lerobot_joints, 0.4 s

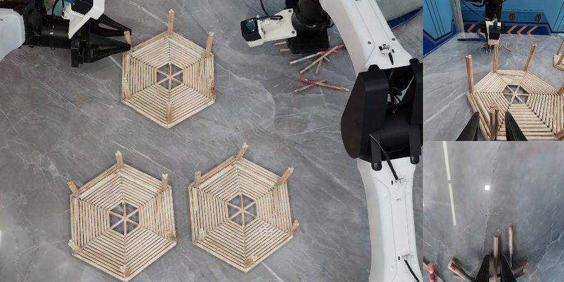R joints 10 151 139 -74 0 -85, 512 -220 18, 7 1 -100, 99 8 7, 13. L joints -4 149 111 -31 79 68, 502 103 56, -1 -98 -18, -100 0 2, 30. Camera 0 2 875, 35 -6 -94, -2 -100 5
{"right_j1.pos": 9.7, "right_j2.pos": 150.6, "right_j3.pos": 139.4, "right_j4.pos": -74.1, "right_j5.pos": 0.1, "right_j6.pos": -84.9, "right_grip.pos": 14, "left_j1.pos": -4.4, "left_j2.pos": 149.2, "left_j3.pos": 111.3, "left_j4.pos": -31.5, "left_j5.pos": 78.9, "left_j6.pos": 67.8, "left_grip.pos": 32}

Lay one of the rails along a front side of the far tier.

{"right_j1.pos": 9.6, "right_j2.pos": 150.6, "right_j3.pos": 138.8, "right_j4.pos": -73.5, "right_j5.pos": -0.4, "right_j6.pos": -84.5, "right_grip.pos": 0, "left_j1.pos": -4.4, "left_j2.pos": 149.7, "left_j3.pos": 111.1, "left_j4.pos": -31.3, "left_j5.pos": 78.9, "left_j6.pos": 68.0, "left_grip.pos": 23}
